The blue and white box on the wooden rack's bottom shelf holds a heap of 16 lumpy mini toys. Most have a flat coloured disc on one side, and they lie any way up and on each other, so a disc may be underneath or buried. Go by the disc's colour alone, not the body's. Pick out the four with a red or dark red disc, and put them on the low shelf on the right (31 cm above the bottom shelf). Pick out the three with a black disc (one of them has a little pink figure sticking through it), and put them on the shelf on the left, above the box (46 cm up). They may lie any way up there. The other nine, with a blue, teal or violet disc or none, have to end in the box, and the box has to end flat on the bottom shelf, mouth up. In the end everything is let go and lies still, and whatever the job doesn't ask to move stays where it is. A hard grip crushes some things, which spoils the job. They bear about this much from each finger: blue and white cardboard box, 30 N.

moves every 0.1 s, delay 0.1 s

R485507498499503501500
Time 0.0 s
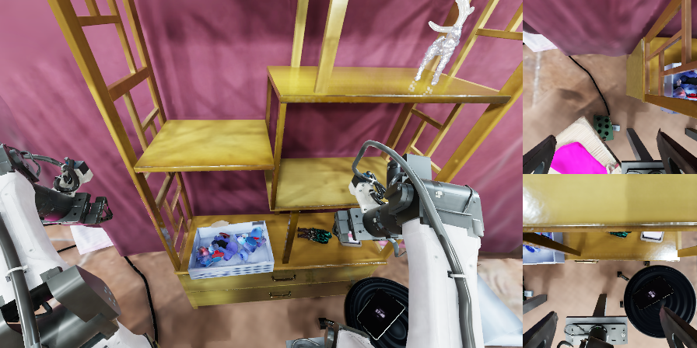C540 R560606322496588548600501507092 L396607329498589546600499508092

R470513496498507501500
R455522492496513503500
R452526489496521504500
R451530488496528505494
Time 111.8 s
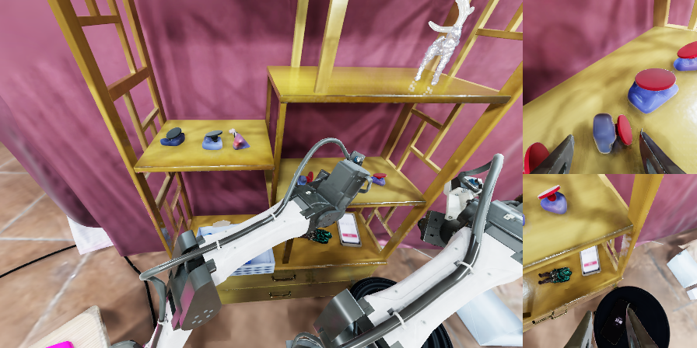C540 R603598321527565571593500464029 L557599360537535586585526453059

L500504500
L501503500
L501502500
L501502500
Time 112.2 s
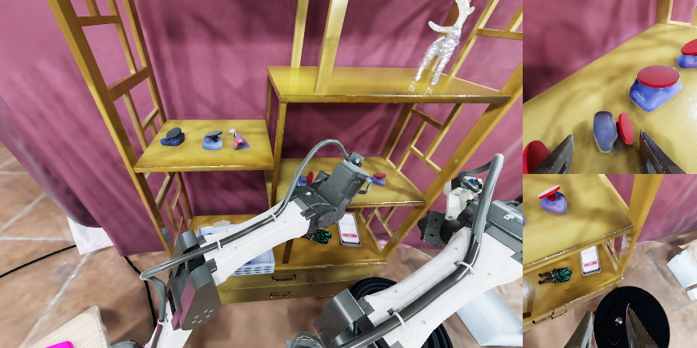C540 R603598321527565571593500464029 L557600360536535586585526454059

L501502500
L501502500
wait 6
L494490482
L488480463
L481471451
L480463445
L479462450502499496500
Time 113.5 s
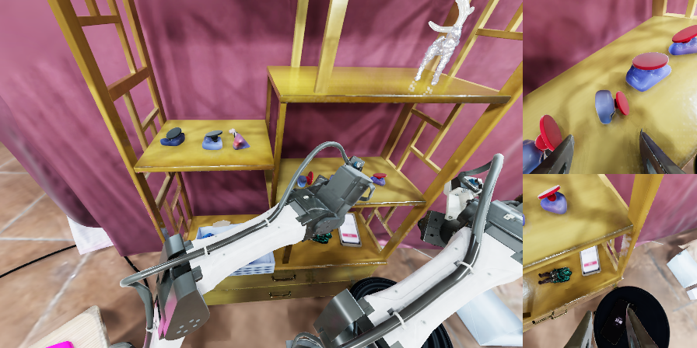C540 R603598321527565571593500464029 L553598352535538585584528453059

L478466457502498496500
L484477473502498497500
L491486485502498498500
L495493493
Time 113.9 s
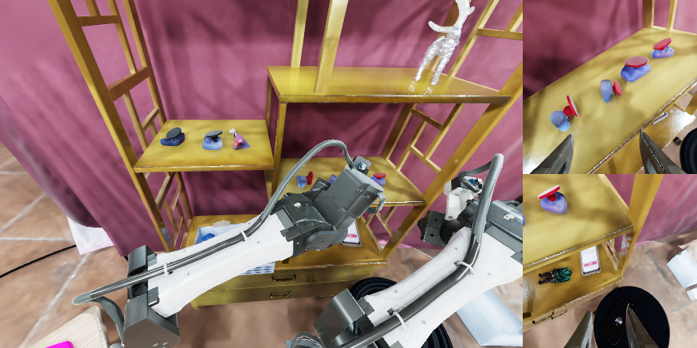C540 R603598321527565571593500464029 L549589340537536586585526453059

L497494494
L497493493
L498493493
L498493494
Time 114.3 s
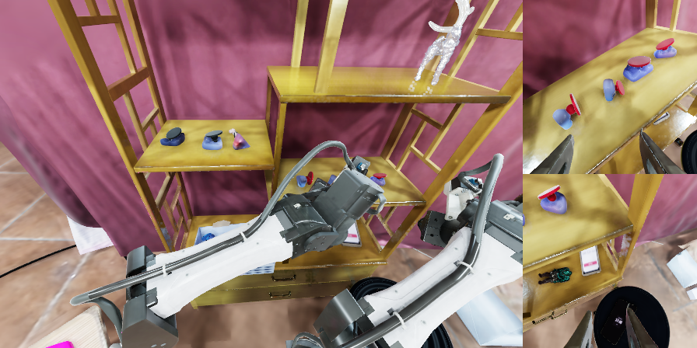C540 R603598321527565571593500464029 L548589340535536586585526454059

L497493496
L497493498
L498495499
L500498499
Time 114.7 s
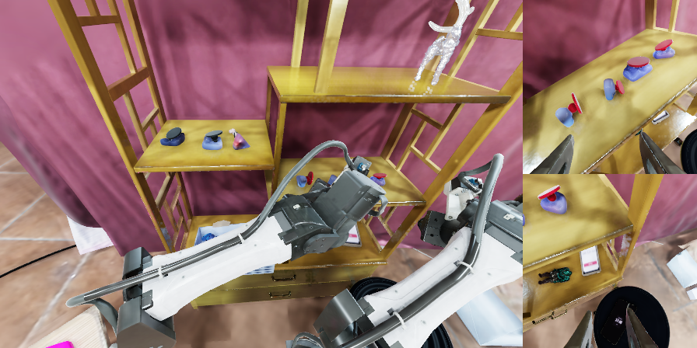C540 R603598321527565571593500464029 L547588339535535587585526455059

hold
hold
hold
hold
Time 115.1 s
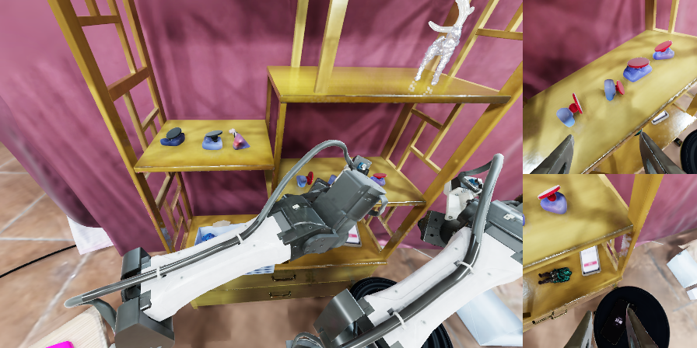C540 R603598321527565571593500464029 L547588338536535587585526455059

hold
hold
hold
hold
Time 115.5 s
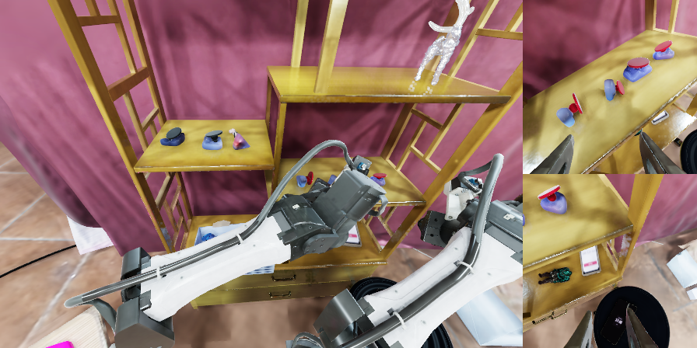C540 R603598321527565571593500464029 L547588338536535587585526455059

hold
hold
hold
hold
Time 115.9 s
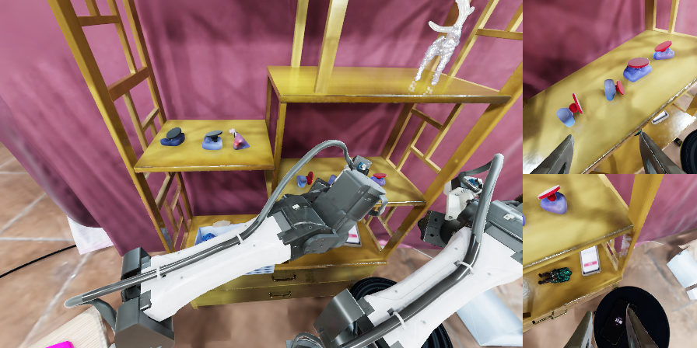C540 R603598321527565571593500464029 L547588338536535587585526455059

done
